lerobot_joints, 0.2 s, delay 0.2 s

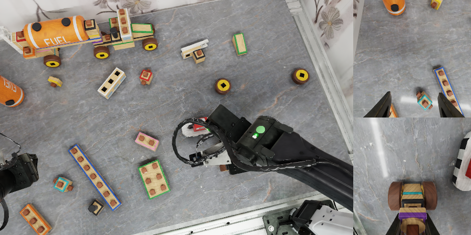R joints 36 88 59 -59 0 -53, 211 -153 81, 2 1 -100, 100 -1 2, 30. L joints 11 70 54 -44 4 5, 296 359 155, 50 5 -87, 10 -99 0, 65. Camera 162 7 759, 26 -6 -96, -22 -98 0
{"right_j1.pos": 35.9, "right_j2.pos": 88.2, "right_j3.pos": 58.7, "right_j4.pos": -59.2, "right_j5.pos": 0.4, "right_j6.pos": -53.1, "right_grip.pos": 33, "left_j1.pos": 11.4, "left_j2.pos": 70.2, "left_j3.pos": 53.6, "left_j4.pos": -43.9, "left_j5.pos": 3.5, "left_j6.pos": 5.4, "left_grip.pos": 70}

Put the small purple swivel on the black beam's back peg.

{"right_j1.pos": 35.9, "right_j2.pos": 89.4, "right_j3.pos": 59.4, "right_j4.pos": -59.5, "right_j5.pos": -0.1, "right_j6.pos": -53.3, "right_grip.pos": 0, "left_j1.pos": 11.4, "left_j2.pos": 70.2, "left_j3.pos": 53.6, "left_j4.pos": -43.9, "left_j5.pos": 3.5, "left_j6.pos": 5.4, "left_grip.pos": 70}
